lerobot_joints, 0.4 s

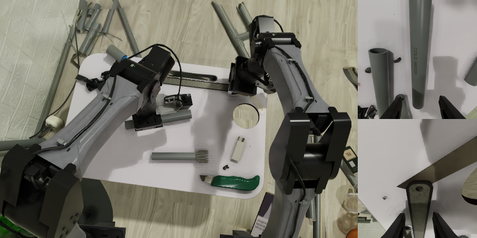R joints 5 136 111 -63 -13 99, 457 -149 16, 0 24 -97, -100 7 2, 39. L joints -24 112 86 -64 1 51, 333 86 68, -2 1 -100, -96 -26 1, 52. Camera 153 -6 759, 25 1 -97, 7 -100 0
{"right_j1.pos": 5.1, "right_j2.pos": 135.5, "right_j3.pos": 110.7, "right_j4.pos": -63.3, "right_j5.pos": -13.0, "right_j6.pos": 98.7, "right_grip.pos": 42, "left_j1.pos": -23.9, "left_j2.pos": 112.1, "left_j3.pos": 86.3, "left_j4.pos": -64.5, "left_j5.pos": 0.6, "left_j6.pos": 50.7, "left_grip.pos": 57}

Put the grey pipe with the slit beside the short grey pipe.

{"right_j1.pos": 7.3, "right_j2.pos": 137.2, "right_j3.pos": 124.9, "right_j4.pos": -79.2, "right_j5.pos": -6.5, "right_j6.pos": 73.4, "right_grip.pos": 43, "left_j1.pos": -23.9, "left_j2.pos": 115.3, "left_j3.pos": 79.5, "left_j4.pos": -54.1, "left_j5.pos": 0.6, "left_j6.pos": 51.2, "left_grip.pos": 56}
